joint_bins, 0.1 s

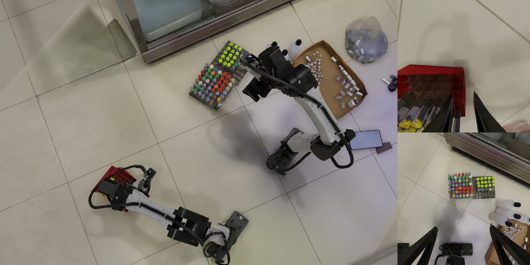R joints -14 76 98 -85 -6 -11, 268 -261 308, 47 1 -88, 0 -100 -1, 89. L joints 14 118 94 -68 6 104, 379 292 70, 0 -9 -100, -100 -1 0, 33. Camera 179 174 1436, 11 -16 -98, -80 -60 0

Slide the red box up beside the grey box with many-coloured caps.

128 128 128 128 128 128 251 128 129 126 130 128 128 89
